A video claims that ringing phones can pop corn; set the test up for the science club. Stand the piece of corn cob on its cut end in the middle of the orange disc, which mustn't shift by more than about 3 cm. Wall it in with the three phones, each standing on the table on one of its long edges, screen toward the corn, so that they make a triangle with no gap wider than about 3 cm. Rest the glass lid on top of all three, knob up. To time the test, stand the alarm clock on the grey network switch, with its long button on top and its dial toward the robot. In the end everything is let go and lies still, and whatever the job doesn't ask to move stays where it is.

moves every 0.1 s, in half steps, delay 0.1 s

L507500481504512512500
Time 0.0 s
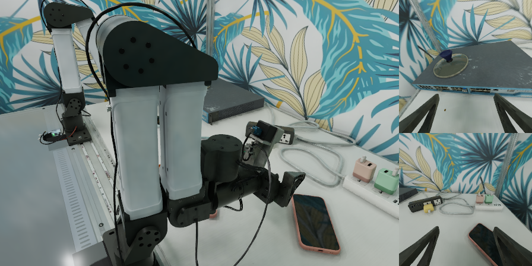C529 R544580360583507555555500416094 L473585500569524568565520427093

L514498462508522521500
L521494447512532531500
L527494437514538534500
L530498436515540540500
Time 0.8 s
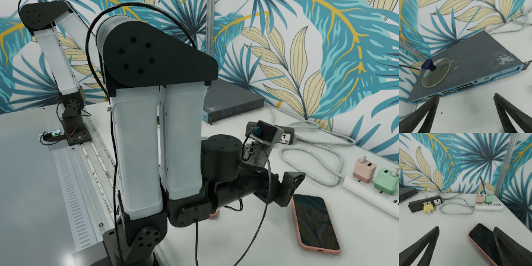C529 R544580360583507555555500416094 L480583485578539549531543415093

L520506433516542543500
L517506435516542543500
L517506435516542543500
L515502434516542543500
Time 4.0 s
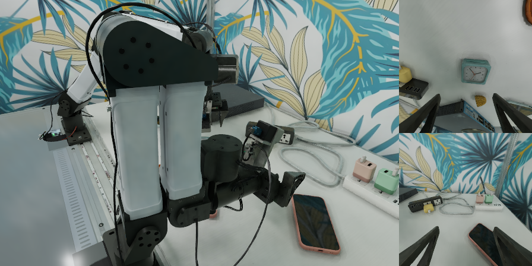C529 R544580360583507555555500416094 L505592421510599513401510502089

L476516497505508519500
L473514502506506518500
L473512502505506515500
L476512501503504514500
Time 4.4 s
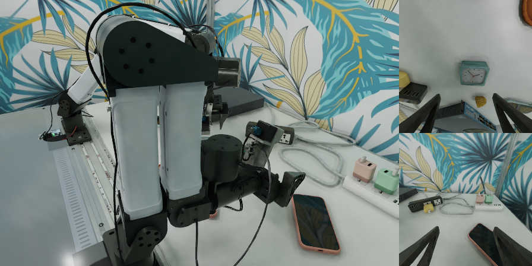C529 R544580360583507555555500416094 L504592420508599514400508504089

L478512501503504514500
L480512502503504511500
L486510501502502508500
L491504499
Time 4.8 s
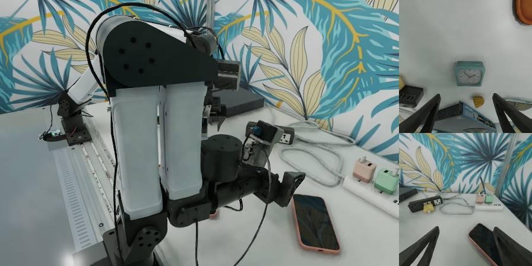C529 R544580360583507555555500416094 L502593420504599515400503505089

L494502501
hold
hold
hold
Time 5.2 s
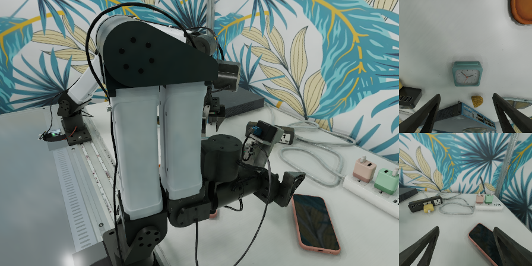C529 R544580360583507555555500416094 L502593421503599515400502506089

hold
L496518495
L491534492500502500500
L494544491
L506536490497502493500
L519510488496502488500
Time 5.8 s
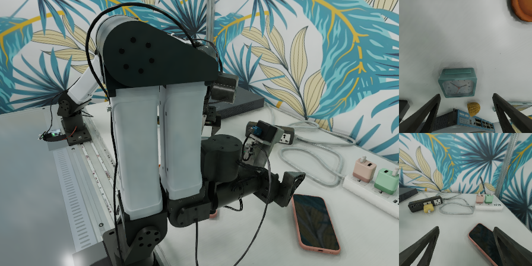C529 R544580360583507555555500416094 L498602421497599517400496507089

L521508492494500487500
L519508493496500488500
L513512494496500491500
L516502493496500491500
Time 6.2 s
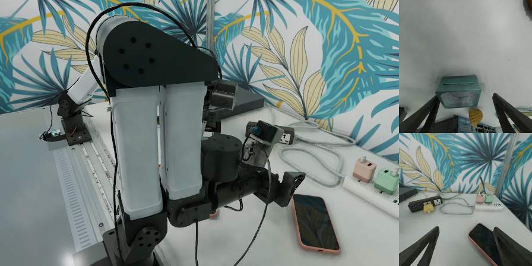C529 R544580360583507555555500416094 L498606420499599516400498507089

L516500493496500491500
L513504494496500491500
L510508495497500493500
L510510495497500493500
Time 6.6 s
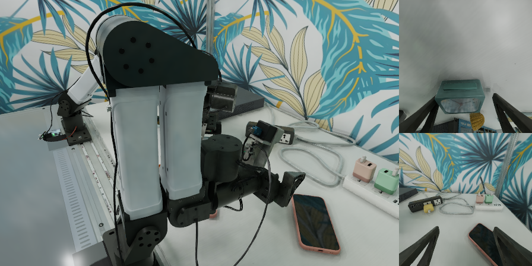C529 R544580360583507555555500416094 L498608420500599516400498507089

L515506495498500492500
L512506496497500493500
L510502495497500493500
L509500496499500494500
